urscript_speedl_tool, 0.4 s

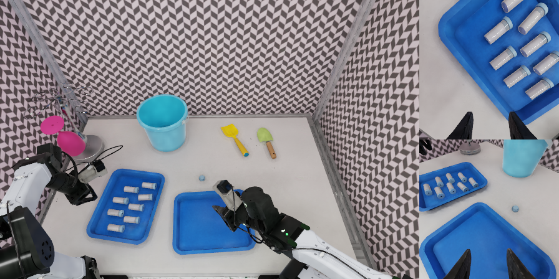R 23 720 333, -65 52 55, 64 0 76, 41. L -421 761 391, 23 95 20, 69 -2 -72, 42. Camera 881, -1 77 64, 100 1 0

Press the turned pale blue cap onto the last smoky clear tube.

speedl(in_tool([0.000, 0.000, 0.000, 0.00, 0.00, 0.00]), a=5) # right
rq_move(146) # right
speedl(in_tool([-0.001, -0.001, 0.000, -0.01, -0.01, 0.00]), a=5) # left
rq_move(139) # left
